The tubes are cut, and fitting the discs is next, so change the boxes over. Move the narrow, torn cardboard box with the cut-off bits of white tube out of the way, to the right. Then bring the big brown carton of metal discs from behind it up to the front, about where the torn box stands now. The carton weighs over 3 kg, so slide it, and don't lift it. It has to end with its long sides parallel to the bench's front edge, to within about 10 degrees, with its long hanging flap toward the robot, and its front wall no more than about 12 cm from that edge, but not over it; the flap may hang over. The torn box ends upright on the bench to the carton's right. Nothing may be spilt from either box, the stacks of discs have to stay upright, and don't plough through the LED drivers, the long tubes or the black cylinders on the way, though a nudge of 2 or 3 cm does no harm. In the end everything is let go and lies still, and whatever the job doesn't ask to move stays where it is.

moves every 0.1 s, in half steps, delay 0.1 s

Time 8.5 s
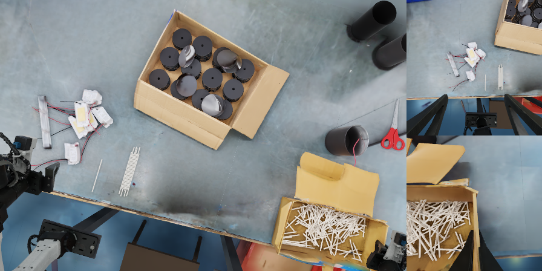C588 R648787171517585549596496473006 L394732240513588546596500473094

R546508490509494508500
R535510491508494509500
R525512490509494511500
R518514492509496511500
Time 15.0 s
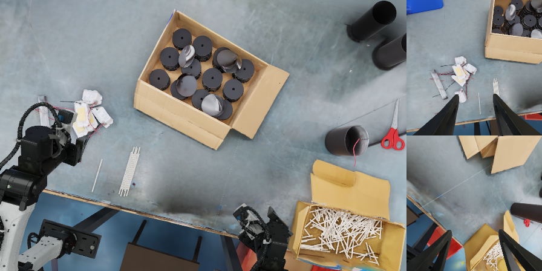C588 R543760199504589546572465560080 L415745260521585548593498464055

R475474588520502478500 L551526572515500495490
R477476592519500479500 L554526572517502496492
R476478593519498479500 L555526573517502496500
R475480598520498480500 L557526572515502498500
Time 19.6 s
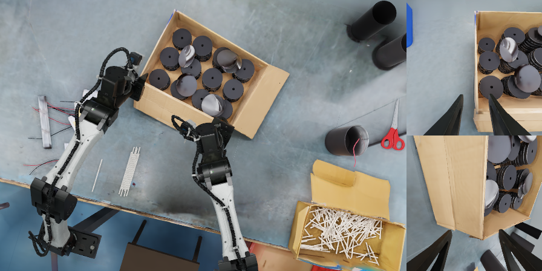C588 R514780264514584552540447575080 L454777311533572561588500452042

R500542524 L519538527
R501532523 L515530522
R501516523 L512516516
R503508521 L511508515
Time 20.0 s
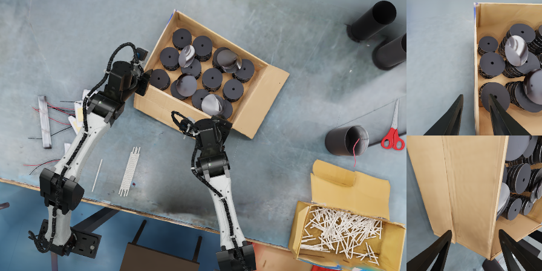C588 R514787266514585550540448576080 L456783315533572561588500452042

R504508517 L508508512
R504510514 L508512509
R502514513 L506518508
R502514513 L507522507
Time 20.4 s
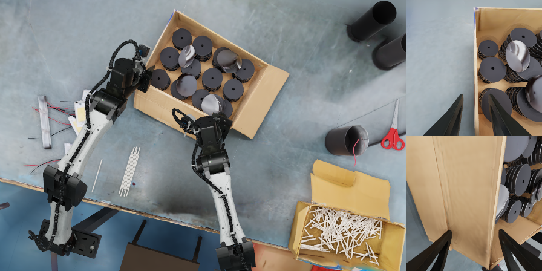C588 R514789269514584552541448575080 L458783318534571562588500452042

R502514513 L506522505495498503500
R502510510501498501460 L501518499495498503495
R502504507501498501460 L497514495495496503495
R502502504501498501460 L494512489493496505490
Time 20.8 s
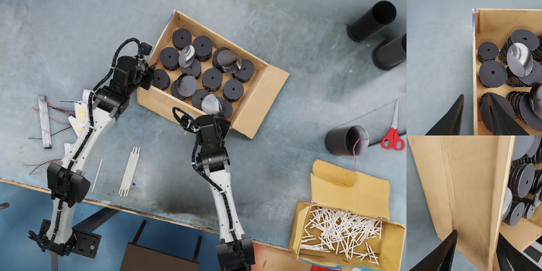C588 R514790270514584552541447574042 L459785320535570563587500452038

R501502501499498501460 L492514491493496505490
R498506496497498500466 L494512489492498503490
R498506496497498500466 L492512491492498503490
R501506496497498500467 L495512490492498503490
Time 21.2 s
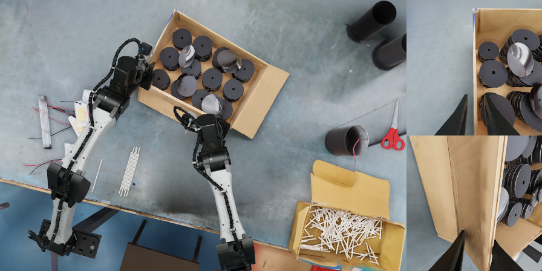C588 R515790271514584553541447574034 L459785319534570562588500452023

R501506496 L495510493495498503490
R498506496 L497510495496498502490
R498506496 L498508496497498500492
R498506496 L500506497497498500494
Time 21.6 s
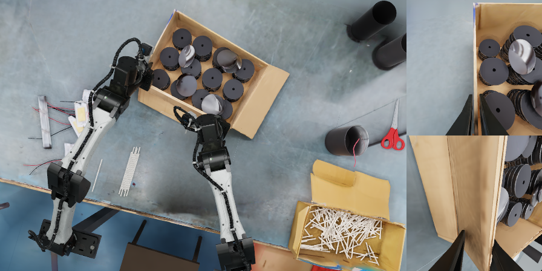C588 R515790271514584553541447574034 L459785319533572561588501452010

R498506496 L500506497499500499495
R500504497 L501506499499500499495
R500504497 L501506499499500499495
R498506496 L501506499499500499495
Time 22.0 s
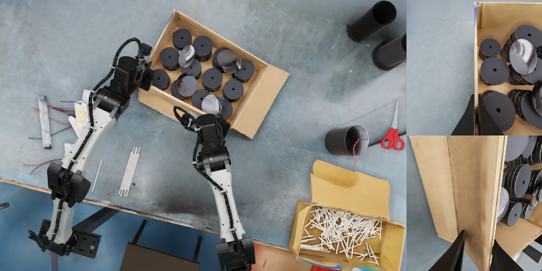C588 R515790271513584553541447574034 L458785319532572562588501453005

R500506497 L501506499499500499505
R500506497 L501506499
R498504496 L501506499
R498504496 L501506499
R500506497 L499506499
R500506497 L499506499
R498504496 L499506499
R500504497 L499506499
R498506496 L499506499
R498506496 L499504499
R500504497 L499506499
R500506497 L499504499
R498504496 L499504499
R509486487497500495490 L511484499503504497500
R519466479494502489490 L521462500505506494500
R526452467492502485490 L528444498508508491500
R533436457492504479490 L537428495512510487500
R537432450489504479490 L541422491513510488500
R539428441486502480490 L543416485515510486500
R542426435485502481490 L543416476515510486500
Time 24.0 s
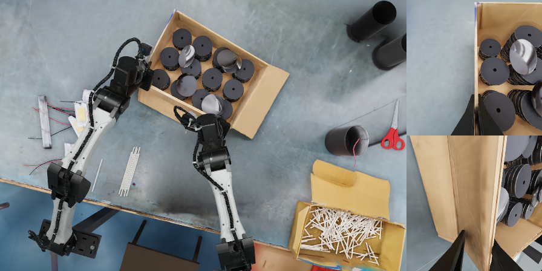C588 R515790271513584552541447574034 L458785319532572562588501453005

R540426428482500481490 L544416469515508486500
R544424424483500483490 L542414459515506486500
R545420417485498484490 L541412451512506487500
R547418414489498485490 L539410444512504487500
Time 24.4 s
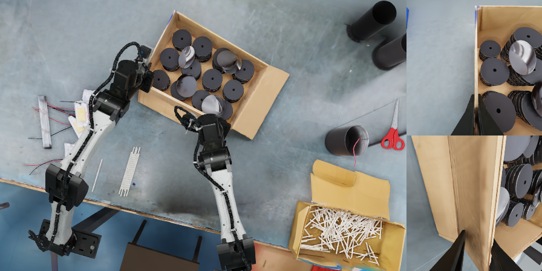C588 R515790270512585551541449576033 L458785317532570564589501454005

R549414418496498483490 L539408447512504487500
R551416422499498483470 L540406450515502486500
R548416428500498482471 L538404454516502485500
R548418428502498480471 L538402454516502485500
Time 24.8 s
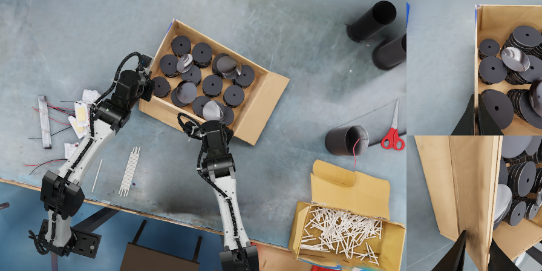C588 R516789263509587549541452578030 L459785310530570564590501456005

R547420429502498480490 L538400454517502483500
R548422428503498481490 L540400452517502483500
R547424429503498481490 L538398454517500483500
R547426429505498480490 L538398454519500482500
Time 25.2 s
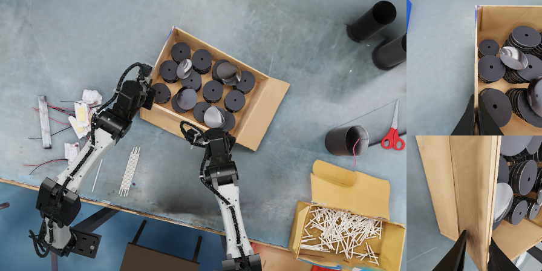C588 R518789257508587548539453579029 L459785302529570565591501458005

R547428429505498480490 L540396455519500482500
R548428431505498480490 L540394455520500480500
R549430433505498480490 L540396455520500480500
R549432433505498480490 L539394457519498479500
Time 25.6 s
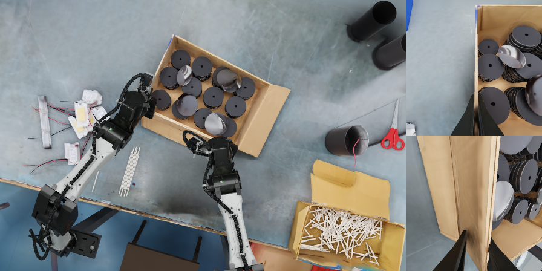C588 R519789251506587548537453580028 L460785295527570566592502460005

R549434433505498480490 L540394455519498479500
R500500500500500500490 L500500500500500500500
R500500500 L500500500500500500500
R499496516 L505496507
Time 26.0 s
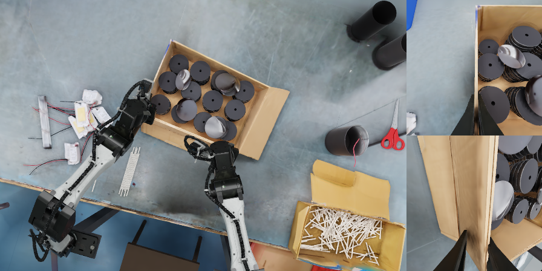C588 R519789249504588547536454581027 L459785292526570567593502462005

R504494517 L505494507
R502496515 L505494507
R504496517507502495490 L505494507
R504496517507502495490 L505494507
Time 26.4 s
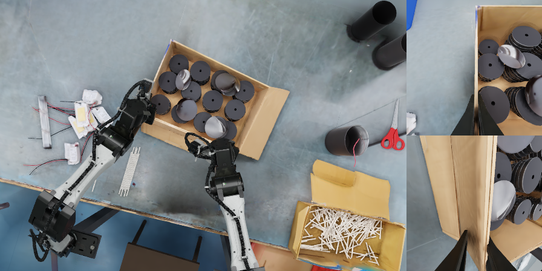C588 R519789249504589545537457582026 L459785292526570567593502462005

R504496517507502495490 L505494507
R513480509508504491490 L515476510505504494500
R523464502506504487490 L525456511509506490500
R531450495507506483490 L535440512513508485500
R539438486506506478490 L543424512517510483500
R543434479507506477490 L547418507519510482500
R547430475506506476490 L551412503520510480500
R548430467507506477490 L549410496520508480500
R547432462507504477490 L550408489521508479500
R547432456507502477490 L550408480521506479500
R547434448507502477490 L549406472521504479500
R549434442506502478490 L550406464521504479500
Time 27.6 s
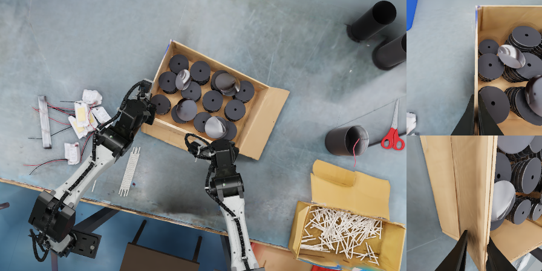C588 R519789249504589546537456582025 L459785292526569567593502462005

R550434440506502478490 L552406460521502479500
R550434438505500480490 L551404457520502478500
R550436438505500480490 L551402457520502478500
R552438436505500480490 L550402456520502478500
